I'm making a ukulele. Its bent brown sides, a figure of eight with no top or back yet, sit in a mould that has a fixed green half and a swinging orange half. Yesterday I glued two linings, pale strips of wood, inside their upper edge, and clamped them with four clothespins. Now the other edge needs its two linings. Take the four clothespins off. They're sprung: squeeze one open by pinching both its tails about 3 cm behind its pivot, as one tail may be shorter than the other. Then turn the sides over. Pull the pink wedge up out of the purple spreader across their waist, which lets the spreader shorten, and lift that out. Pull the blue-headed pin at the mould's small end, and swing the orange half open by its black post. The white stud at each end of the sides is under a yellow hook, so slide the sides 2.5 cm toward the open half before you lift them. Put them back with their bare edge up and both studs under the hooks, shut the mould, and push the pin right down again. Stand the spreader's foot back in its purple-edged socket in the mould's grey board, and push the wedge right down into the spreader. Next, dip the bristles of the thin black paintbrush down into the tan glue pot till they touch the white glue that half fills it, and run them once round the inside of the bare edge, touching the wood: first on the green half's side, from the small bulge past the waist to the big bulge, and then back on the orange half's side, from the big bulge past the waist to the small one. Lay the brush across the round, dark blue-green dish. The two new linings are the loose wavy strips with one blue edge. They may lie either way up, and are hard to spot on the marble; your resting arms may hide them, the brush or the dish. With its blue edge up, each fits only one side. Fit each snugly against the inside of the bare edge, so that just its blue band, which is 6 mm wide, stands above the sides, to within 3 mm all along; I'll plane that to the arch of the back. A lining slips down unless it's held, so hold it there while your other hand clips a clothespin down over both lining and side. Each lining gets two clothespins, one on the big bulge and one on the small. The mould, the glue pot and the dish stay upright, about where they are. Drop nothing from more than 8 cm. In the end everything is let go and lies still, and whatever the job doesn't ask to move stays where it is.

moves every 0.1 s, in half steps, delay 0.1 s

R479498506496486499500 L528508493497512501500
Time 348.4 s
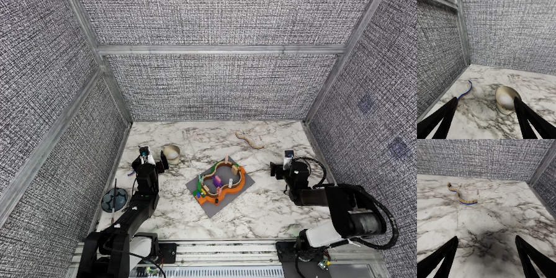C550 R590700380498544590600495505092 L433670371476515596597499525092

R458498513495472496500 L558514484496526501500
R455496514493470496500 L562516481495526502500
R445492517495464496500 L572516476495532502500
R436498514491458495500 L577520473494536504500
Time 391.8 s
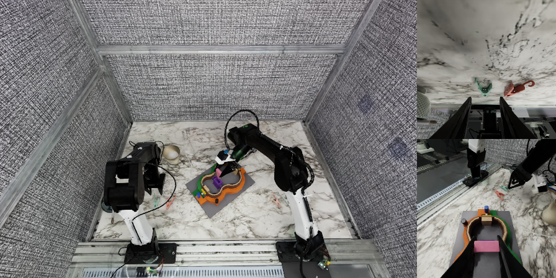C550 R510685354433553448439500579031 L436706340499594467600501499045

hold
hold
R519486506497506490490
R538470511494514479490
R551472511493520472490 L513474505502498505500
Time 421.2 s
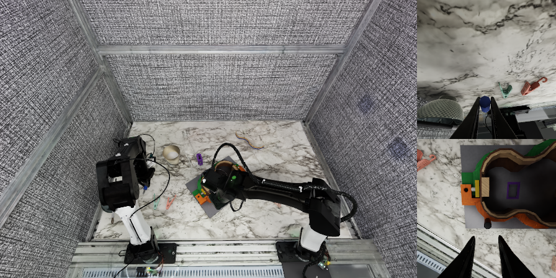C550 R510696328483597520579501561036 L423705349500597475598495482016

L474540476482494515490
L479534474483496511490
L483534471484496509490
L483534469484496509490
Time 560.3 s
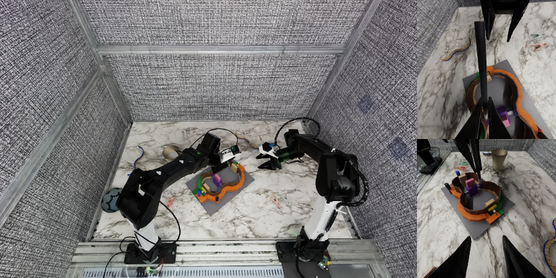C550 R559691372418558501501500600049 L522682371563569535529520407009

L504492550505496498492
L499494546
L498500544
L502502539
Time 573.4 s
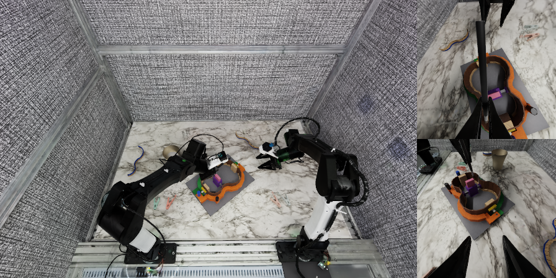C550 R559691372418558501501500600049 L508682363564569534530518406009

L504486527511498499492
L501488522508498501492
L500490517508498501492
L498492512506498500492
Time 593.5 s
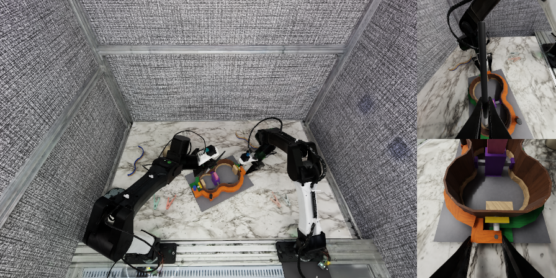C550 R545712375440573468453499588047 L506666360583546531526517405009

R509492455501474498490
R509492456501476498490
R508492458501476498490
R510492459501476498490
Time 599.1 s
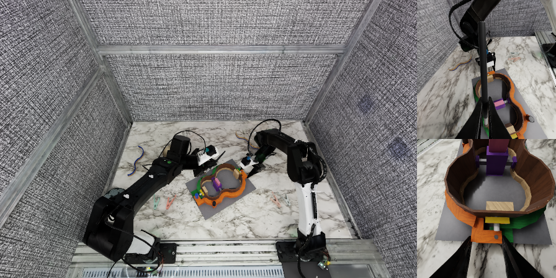C550 R546711370444574463445501584047 L506666360583546531526517405009

R494502523502510505490
R492502523502510505490
R490502522501510503490
R491500520501510503490
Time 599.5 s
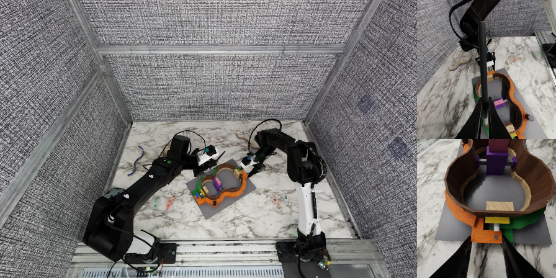C550 R547712370444574463445501584047 L506666360583546531526517405009

R491500520501510503490
R492500516501510503490
R492500516503508503490
R492500516503508503490
R492500516501508503490
R494500513501508503490
R494500513501508503490
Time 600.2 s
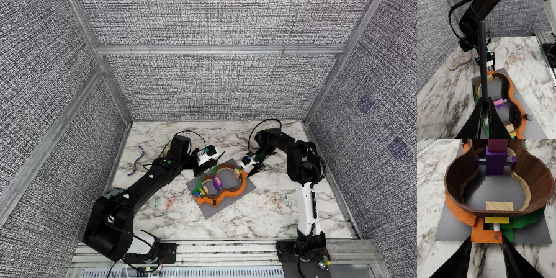C550 R547712371444574464446501584047 L506666360583546531526517405009

R493500508501506503490
R494500504
R493500502
R494500500
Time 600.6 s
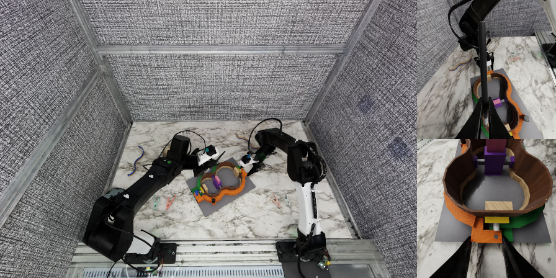C550 R546712372442574465449500586047 L506666360583546531526517405009

R494500498
R497500497
R497500497
R497500497
R497500497
R497502497
R497500497
R497500497
R497502497 L494524498
R497504497 L489546494
R497506497 L488560492
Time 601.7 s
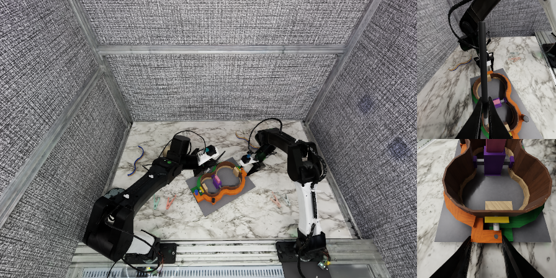C550 R546712373442574466449500586047 L505668359583546531526517405009

R497506497 L487562494
R497506497 L494548500
R497506497 L496542505
R497506497 L494536511
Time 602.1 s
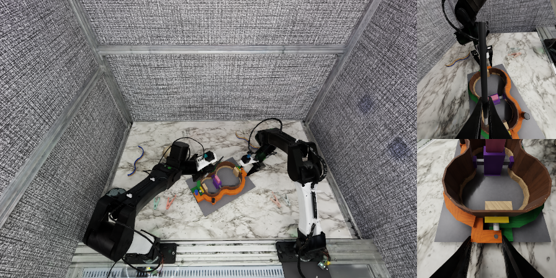C550 R546712373442574466450500586047 L504675358583546531526517405009

R497506497 L491532514
R499506497 L493524525
R499506497 L499520534
R501506498 L512516534
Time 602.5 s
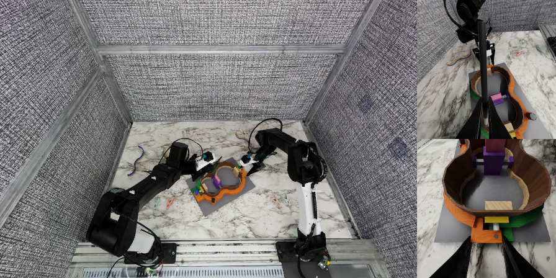C550 R546712373442574466450500587047 L503678361583546531526516405009

R501506498 L517508531
R501506498 L521504524
R502506501 L526502522
R503506499 L528500522506496502492
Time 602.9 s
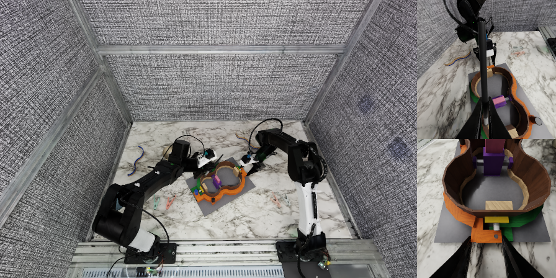C550 R546712373441573466450500587047 L506678364584546529525515404009

R503506499 L529502521504496501492
R503506499 L528504516
R503506499 L529506514
R502506501 L529506514
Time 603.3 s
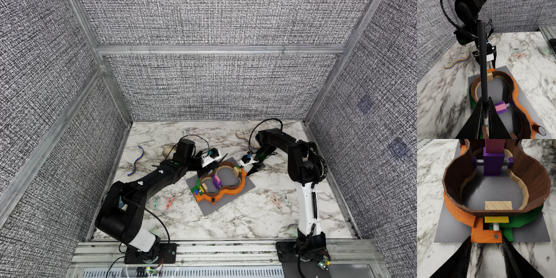C550 R546712373441573466450500587047 L510677364583546530525516405009

R503506499 L529506514
R502506501 L527506520
R503506499 L526506524
R502506501 L524506529
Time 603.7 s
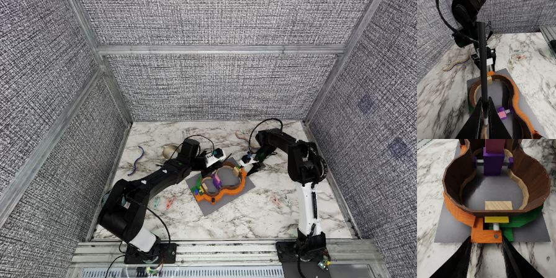C550 R546712373441573466450500587047 L514677365583546530525516405009

R502506501 L523508531
R500506500 L522510535
R502504501 L519510536
R502504501 L517510537504496499492
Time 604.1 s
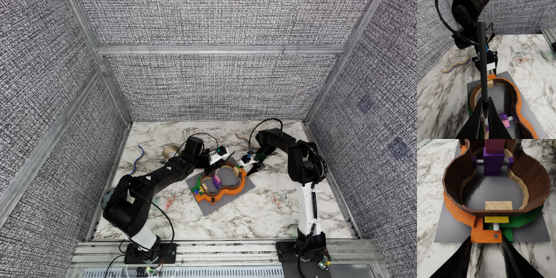C550 R546712373441573466450500587047 L517677367584547529525515404009

R503504499 L514508539506496500492
R500504500 L512510540506496502492
R500504500 L508508543
R502504501 L507510542
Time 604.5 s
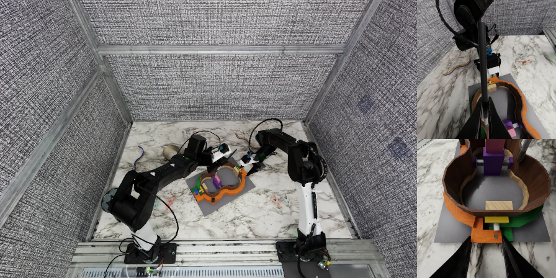C550 R546712373441573466450500587047 L520677371584546529525515404009

R502504501 L505512542
R500504500 L504518537
R502504501 L507520536
R502504501 L510520533
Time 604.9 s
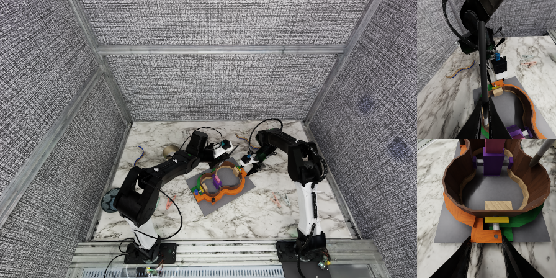C550 R546712373441573466450500587047 L522676376584545531526518405009

R502504501 L510522533
R500504500 L512522532
R502504501 L513522530
R502504501 L516522527
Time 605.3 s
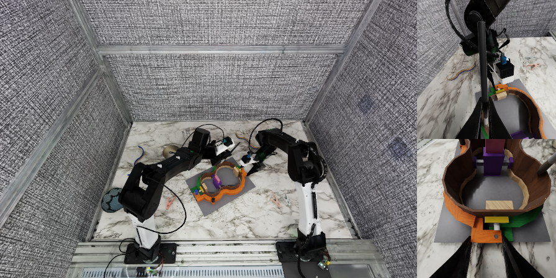C550 R546712373441573466450500587047 L524676379584545530525517405009

L521520524
L523518525
R503504499 L523518525
R503504499 L521520524
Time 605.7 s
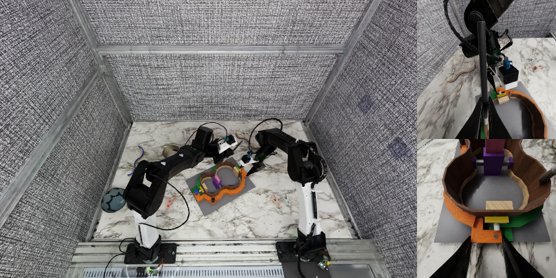C550 R546712373441573466450500587047 L527676381584545530525517405009

R503504499 L520520522
R501504498 L516520520
R503504499 L517520518
L518518517
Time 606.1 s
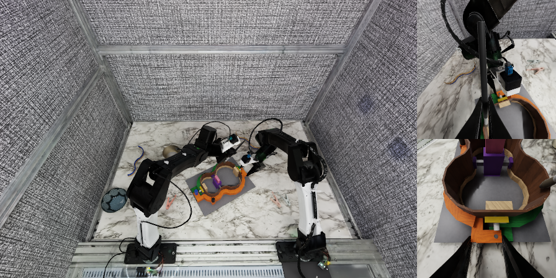C550 R546712373441573466450500587047 L530676382584546530525516405009

R503504499 L513518517
L511518517
L511518517
L511518517
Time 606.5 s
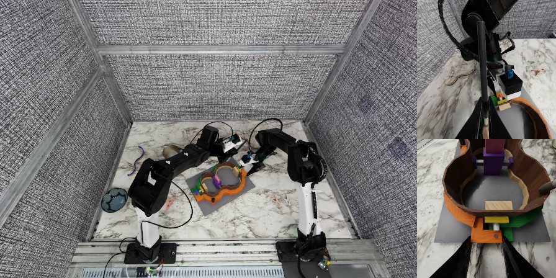C550 R546712373441573466450500587047 L532676382584546530525516405009

L509518518
R503504499 L505518516
L503518516
R501504498 L503518516
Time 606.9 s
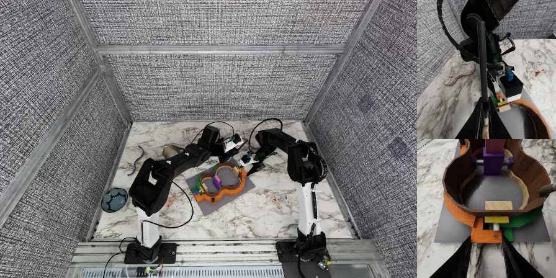C550 R546712373441573466450500587047 L532676382584546530526516405009

L503518516
L502518513
L502516513
R503504499 L501516511
L499510510
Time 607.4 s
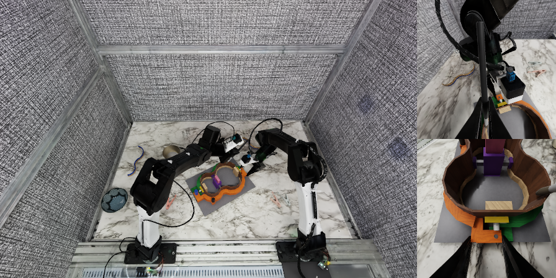C550 R546712373441573466450500587047 L534679382583547530525515404009

R503504499 L500494506
L499484504506500496492
L499484504506500496492
R503504499 L499484504506500496492
L499486504506500496492
L499486504505500498492
L499486504505500498492
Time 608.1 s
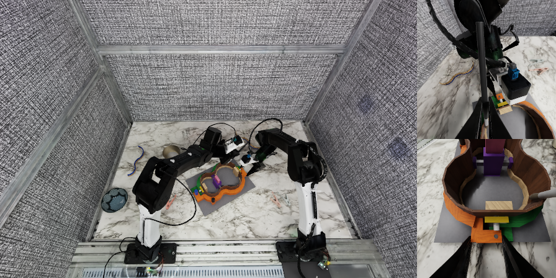C550 R546712373441573466450500587047 L534680382583548529525515404009

L497486503
R501504498 L497486503
L487484483501492490492
L475482462499484485492
L475482449493474478492
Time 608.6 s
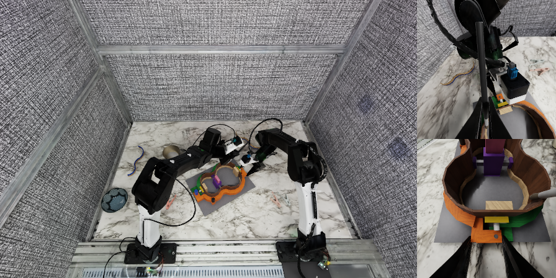C550 R546712373441573466450500587047 L532680381583544534529519406009

L485484440483472475492
R501504498 L501494437476470473492
L512508434469472473492
L518516434465472471492
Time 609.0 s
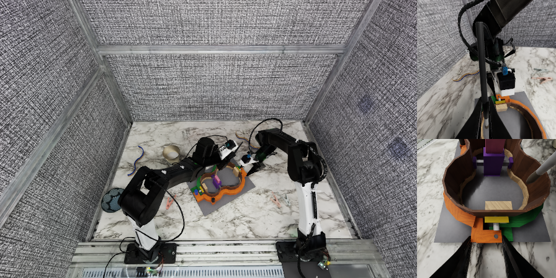C550 R546712373441573466450500587047 L528675374582532548545516412009

L516516442465470471492
L521516446467470474492
R503504499 L526518448468472476492
L541520455472480484492
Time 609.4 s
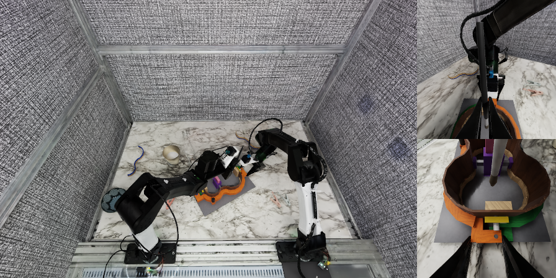C550 R546712373441573466450500587047 L532674367579523557558503418009

L544526464475486492492
R503504499 L541532474477492499492
R503504499 L531542483477496505492
L524548485476498509492
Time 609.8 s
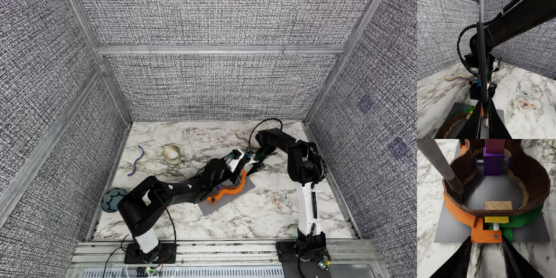C550 R546712373441573466450500587047 L538671363577517561563498422009

L519554481475500511492
L514558473472504514492
R503504499 L507562467466506518492
L504562470468506519492
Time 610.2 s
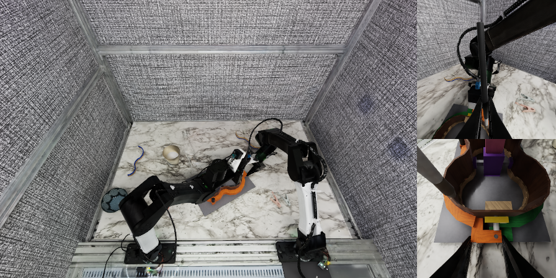C550 R546712373441573466450500587047 L538671363576518562564497423009

L503558467466506518492
R503504499 L503548465469508517492
L501542466467508516492
L499542466466508518492
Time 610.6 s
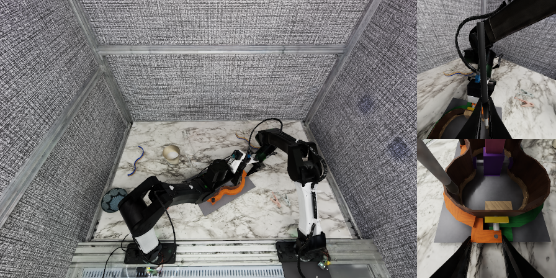C550 R546712373441573466450500587047 L537674362575524562564495424009

R503504499 L498542470466508518492
L496546469466508518492
L496548469466510518492
R503504499 L496548469467510516492
